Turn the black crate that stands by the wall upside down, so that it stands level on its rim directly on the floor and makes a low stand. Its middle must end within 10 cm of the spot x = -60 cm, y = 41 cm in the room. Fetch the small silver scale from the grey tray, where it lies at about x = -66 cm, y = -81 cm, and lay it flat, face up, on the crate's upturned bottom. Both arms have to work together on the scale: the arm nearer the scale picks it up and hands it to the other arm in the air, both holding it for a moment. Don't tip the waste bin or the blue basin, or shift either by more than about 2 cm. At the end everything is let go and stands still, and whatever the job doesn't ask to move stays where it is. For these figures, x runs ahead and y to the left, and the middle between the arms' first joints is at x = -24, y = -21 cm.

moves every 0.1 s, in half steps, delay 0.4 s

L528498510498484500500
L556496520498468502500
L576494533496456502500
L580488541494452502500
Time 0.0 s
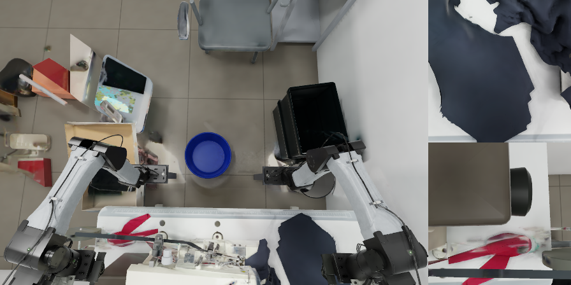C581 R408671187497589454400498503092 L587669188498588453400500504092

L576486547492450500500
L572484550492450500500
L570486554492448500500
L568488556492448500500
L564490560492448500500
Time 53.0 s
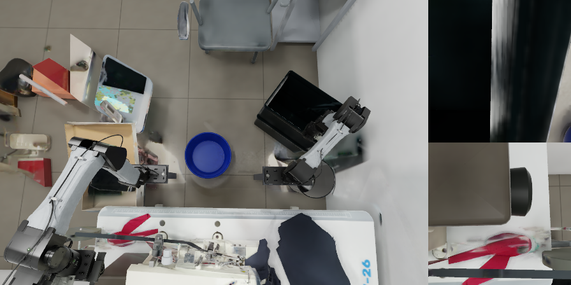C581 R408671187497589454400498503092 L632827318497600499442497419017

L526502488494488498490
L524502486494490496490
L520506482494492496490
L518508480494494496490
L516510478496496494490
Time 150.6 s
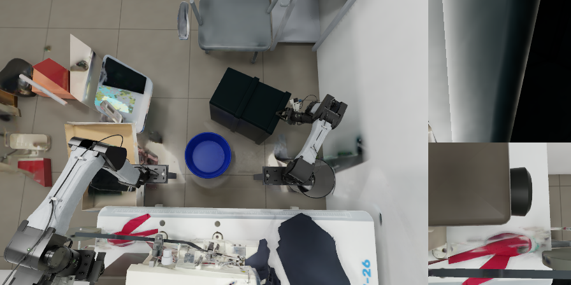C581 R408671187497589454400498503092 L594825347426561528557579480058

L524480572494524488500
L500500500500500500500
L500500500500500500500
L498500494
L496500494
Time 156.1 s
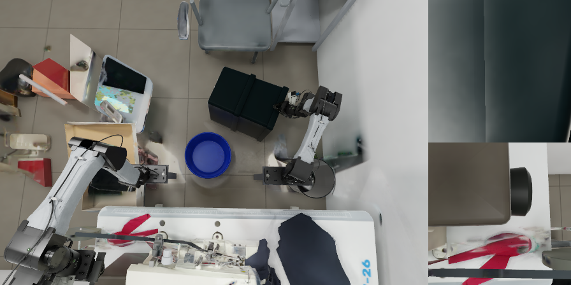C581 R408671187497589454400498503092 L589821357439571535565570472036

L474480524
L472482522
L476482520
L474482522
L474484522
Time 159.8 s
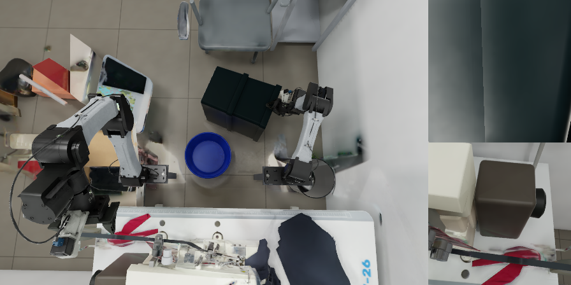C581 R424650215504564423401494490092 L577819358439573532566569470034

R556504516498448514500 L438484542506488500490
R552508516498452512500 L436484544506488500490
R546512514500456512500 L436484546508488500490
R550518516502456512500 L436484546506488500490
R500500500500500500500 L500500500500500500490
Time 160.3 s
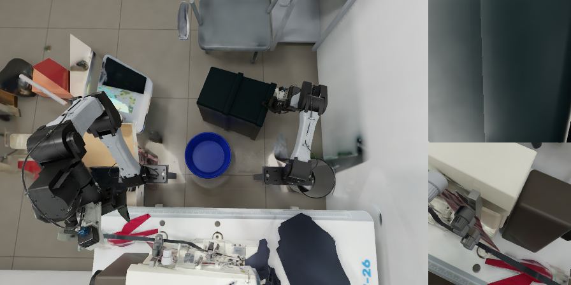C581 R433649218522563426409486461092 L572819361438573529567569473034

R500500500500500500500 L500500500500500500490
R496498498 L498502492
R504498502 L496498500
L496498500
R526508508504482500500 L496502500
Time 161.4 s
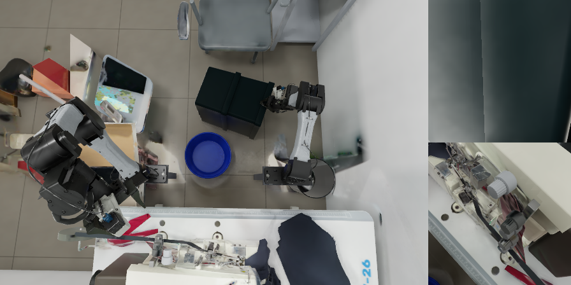C581 R447651224546565440432483429092 L569819362436572528567569475034

R560540550514460508500 L510516496
R556540558514460510500 L512516494
R552542562514462510500 L512516494
R536530540510476508500 L508514496
R534530542508478508500 L512514496
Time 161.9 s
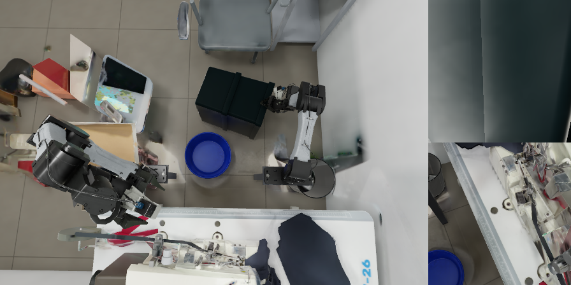C581 R462658232561571464460488409092 L570820362435571528567570475034

R538530552508472510500 L514516494
R532530546506476510500 L514516494
R534532548506478510500 L514516494498500494490
R536534556504474510500 L514514494498500494490
R532532552504478510500 L514514494498500492490
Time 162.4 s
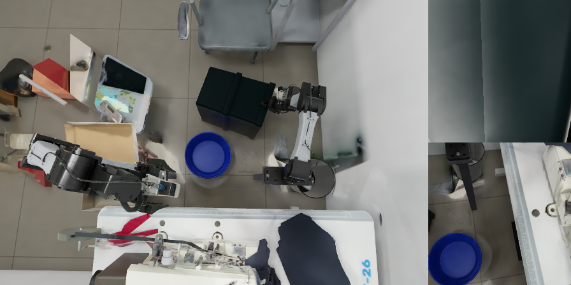C581 R471664244563576486486493401092 L571820361435570528566571475034

R534536554502480512500 L516514494498500492490
R534536560500478512500 L518514492498500492490
R536538566498476512500 L520514492498500492490
R536540566498480510500 L520514492498500492490
R534540566496482510500 L518512494498500492490
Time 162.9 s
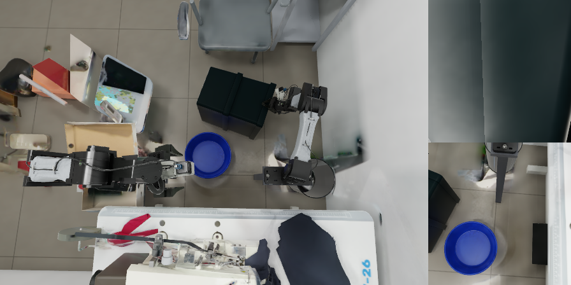C581 R477669256561579501506496400092 L572821361434570528565572475034

R532542568496482510500 L518512494498500492490
R522530542496490506500 L516512494498500490490
R520530542494492504500 L516510494498500490490
R522532552494490504500 L516510494496500490490
R528542568492488506500 L516510494496500490490
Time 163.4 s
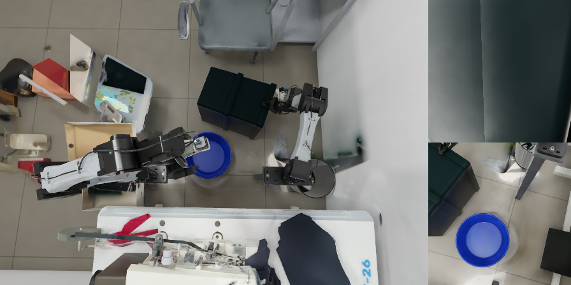C581 R485676271554584512526497404092 L573821361434569529565572476034

R520536544492494508500 L514510496498500490490
R518536542492496506500 L514510496498500490490
R522534550492494502500 L512510496498500490490
R526542566492490502500 L512510496498500490490
R516536544492496504500 L512510496498500490490
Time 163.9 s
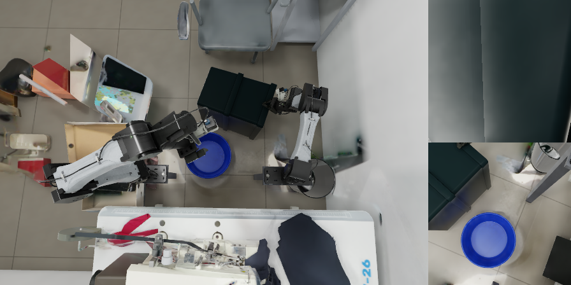C581 R490681284549585517538496408092 L573821360433569528565572476034

R514538542492498502500 L512510496498500490490
R518540550492496500500 L510510498498500490490
R520550564490494500500 L510510498498500490490
R514544542490498502500 L512510498498500490490
R512544540490498502500 L512510498498500490490
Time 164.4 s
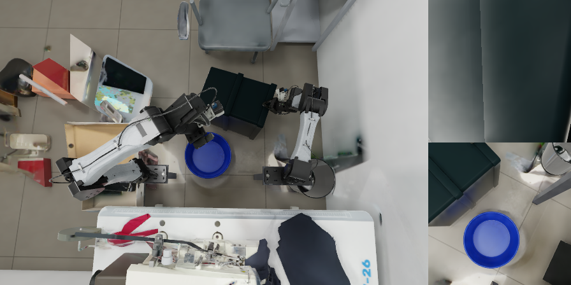C581 R495688297546587518546494411092 L573821360433569528565572476034

R514544548492498498500 L512510498498500490490
R516554564492496498500 L512510500498500490490
R508544542492500500500 L512510500498500490490
R506548538490500500500 L512510502500502490490
R508548546492500498500 L512510502500502490490
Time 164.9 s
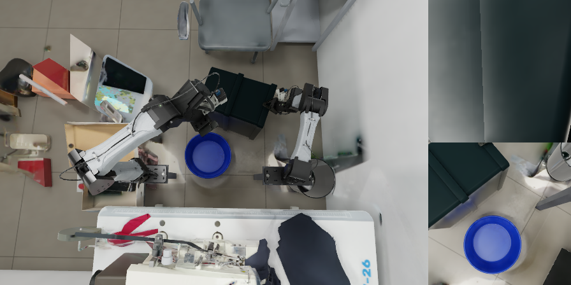C581 R498694308545587518551491414092 L574821360433569528565572475034

R508562562490498498500 L512510502500502490490
R504550540492500500500 L512510504500502490490
R502548538492500498500 L512508504500502490490
R504546546496502494500 L512510504500502490490
R500562558494500494500 L512510502498502490490
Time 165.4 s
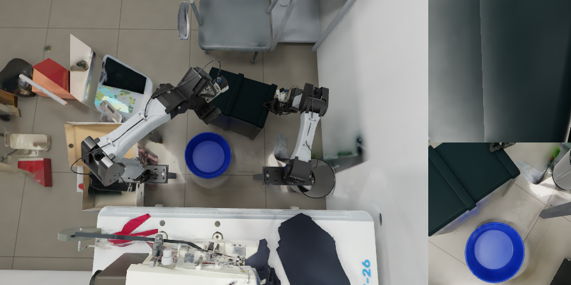C581 R500702321546587518554489417092 L574821359433569528565572475034

R498556536492500498500 L510510502498502490490
R494558532490502498500 L510510500498502492490
R496558540494502496500 L510510502498502492490
R492570554494500494500 L510510502498502490490
R492558532492502498500 L510510500498502490490
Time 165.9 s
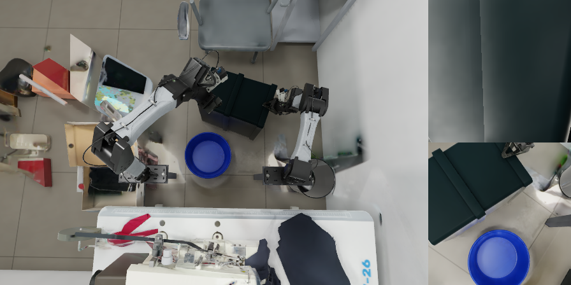C581 R500711332547586519557487419092 L574821359433569528565572475034

R490560526492502498500 L510510500498502492490
R492562534496502494500 L510510502498500492490
R488576546496502494500 L508510502498500490490
R484566524492502498500 L510510502498500490490
R484568520492504498500 L510510502498500490490
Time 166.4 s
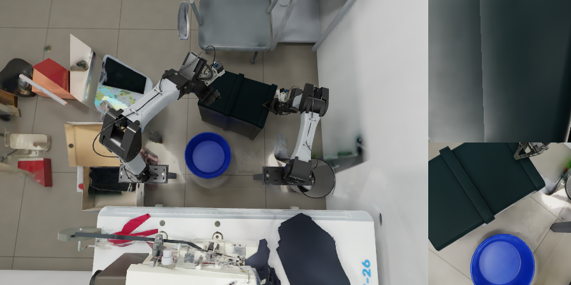C581 R499721342548586519559484421092 L574821359433569528564572475034

R488566528496504494500 L510510502498500490490
R482580540496502492500 L510510502498500490490
R482568520494502496500 L510510502498500490490
R480568514494504496500 L510510502498500490490
R484568520498506494500 L510510502498500490490
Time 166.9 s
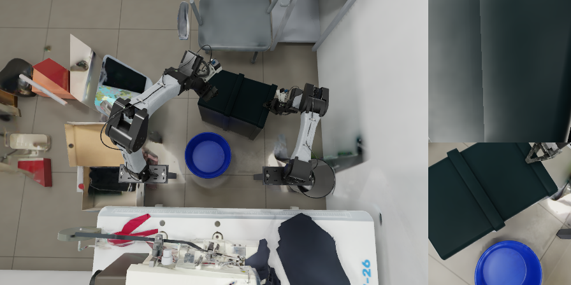C581 R497730351550584520559484421092 L574821359433569528564572475034

R478584528498504494500 L510510502498500490490
R478572512494504496500 L510510502498500490490
R476572506496504496500 L510510502498500490490
R480572512500506492500 L510510502498500490490
R472588516500506492500 L510510502498500490490
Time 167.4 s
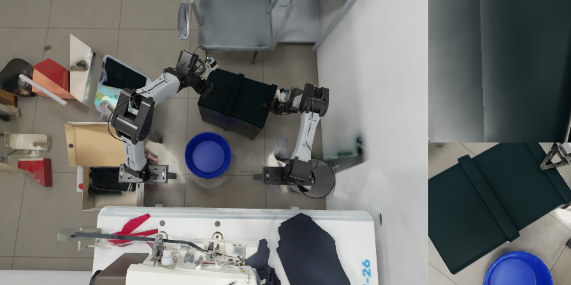C581 R494742359553581523559484421092 L574821359433569528564572475034

R474578500494504496500 L510510502498500490490
R474578496496506496500 L510510502498500490490
R478574502502508494500 L510510502498500490490
R472588504502508492500 L510510502498500490490
R474578490496506496500 L510510502498500490490
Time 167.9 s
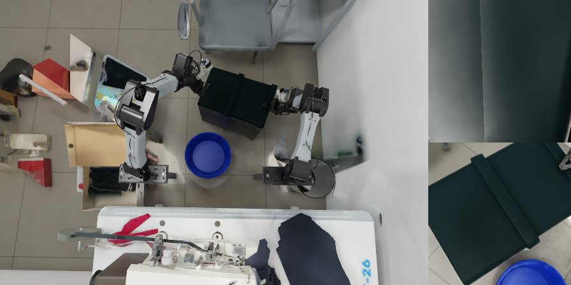C581 R491753365556579526559485421092 L574821359433569528564572475034

R474578484498506496500 L510510502498500490490
R476576488504508494500 L510510502498500490490
R468590488504508492500 L510510502498500490490
R470578480496506496500 L510510502498500490490
R470578472498506496500 L510510502498500490490
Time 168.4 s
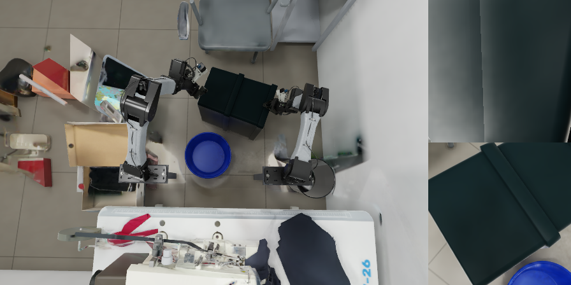C581 R485767368557577528558486420092 L574821359433569528564572475034

R472572478506508492500 L510510502498500490490
R464588474506508492500 L510510502498500490490
R468576466498508496500 L510510502498500490490
R470574458498508496500 L510510502498500490490
R474566464506510494500 L510510502498500490490
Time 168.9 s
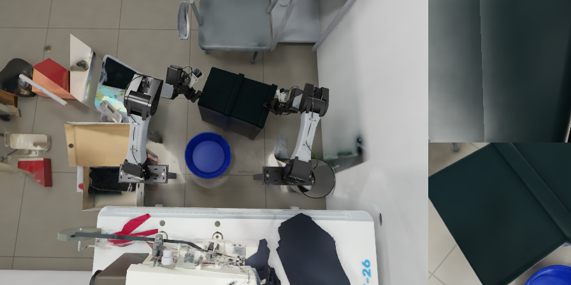C581 R480779370560573533557490418092 L574821359433569528564572475034

R466576460508508494500 L510510502498500490490
R468572454500506496500 L510510502498500490490
R474560452498506496500 L510510502498500490490
R482544460502508494500 L510510502498500490490
R484540464504508494500 L510510502498500490490
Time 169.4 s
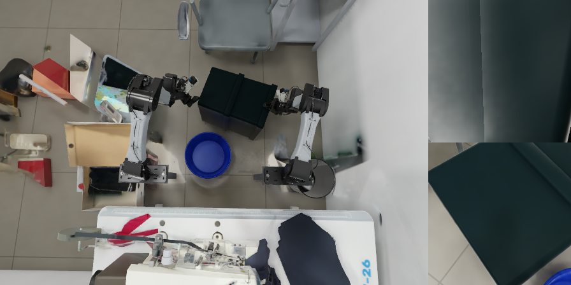C581 R474792368563568538555496417092 L574821359433569528564572475034

R482542460500506496500 L510510502498500490490
R486536460498506496500 L510510502498500490490
R488530466498506496500 L510510502498500490490
R490526470498506496500 L510510502498500490490
R490526470498506496500 L510510502498500490490
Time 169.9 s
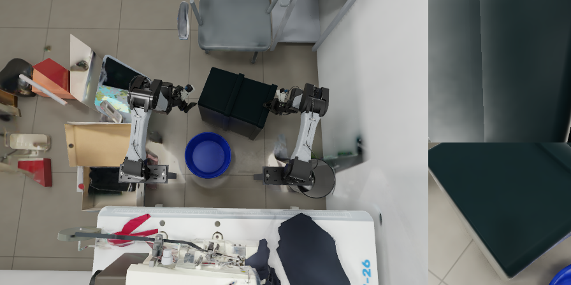C581 R469801364564566540554499416092 L574821359433569528564572475034

R492526470500506496500 L510510502498500490490
R492526470500504496500 L510510502498500490490
R494522470498504496500 L510510502498500490490
R494518472494504496500 L510510502498500490490
R496514476494504496500 L510510502498500490490
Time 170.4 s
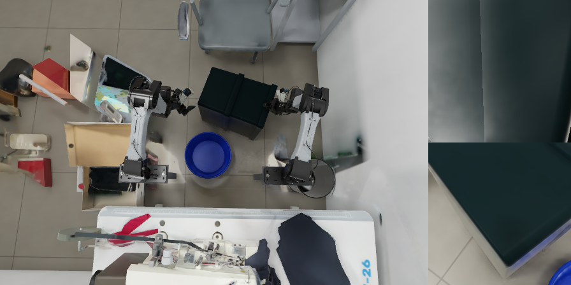C581 R467804362564565541553500415092 L574821359433569528564572475034

R498512480496504496500 L510510502498500490490
R498512478496504498500 L510510502498500490490
R498512478496504498500 L510510502498500490490
R498510482 L510510502498500490490
R498508488 L510510502498500490490
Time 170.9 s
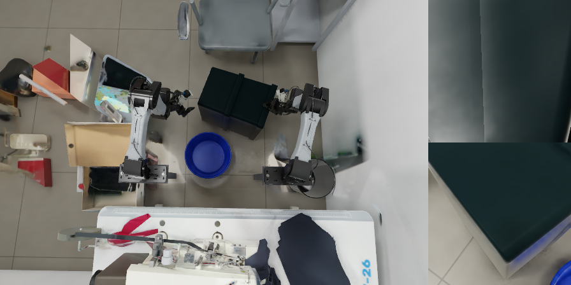C581 R466806361565564542553501415092 L574821359433569528564572475034

R500504494 L510510502498500490490
L510510502498500490490
L510510502498500490490
L510510502498500490490
L510510502498500490490
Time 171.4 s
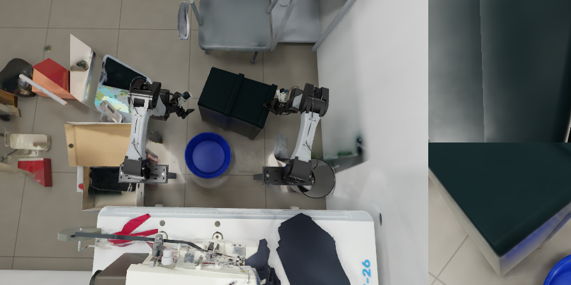C581 R466807358566564539552499414092 L574821359433569528564572475034

R506524504500502498500 L512512502498500490490
R512550506500504498500 L514514500498500490490
R516568512502506498500 L516516500498500490490
R520568518504508498500 L518518500498500490490
R524564522506510496500 L520520498498500490490
R526562522506510496500 L520522498498500490490
R532562520504510496500 L520522498498500490490
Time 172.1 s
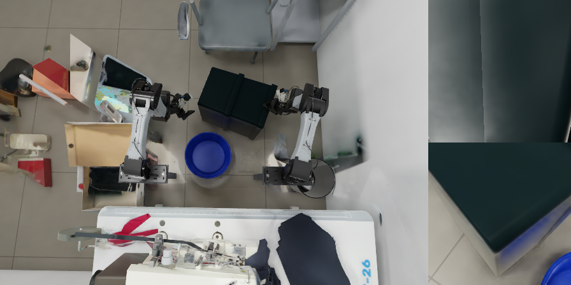C581 R466813357567564538551498414092 L574821359433569528564572475034

R538562518502510496500 L518522498498500488490
R534536514504510498500 L516520500498500488490
R540526516504508498500 L516520500498500488490
R542522522504506498500 L516520500498500488490
R544524524504504498500 L516520500498500488490
